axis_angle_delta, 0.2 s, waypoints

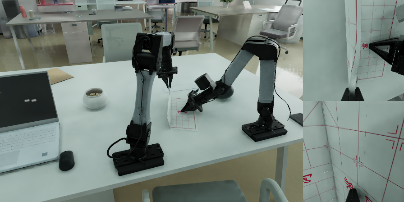R 252 -7 13, 30 68 -67, -27 -61 -74, 0. L 286 72 158, -7 -15 -99, -42 -89 16, 8. Camera -555 434 631, 81 -26 -53, -30 -95 1

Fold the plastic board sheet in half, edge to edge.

right position: -0.2 -0.2 -0.4; rotation: -0.59 0.80 -0.14 1.2
left position: -1.3 -2.9 0.2; rotation: -0.80 0.53 0.30 3.4; gripper: 0.0
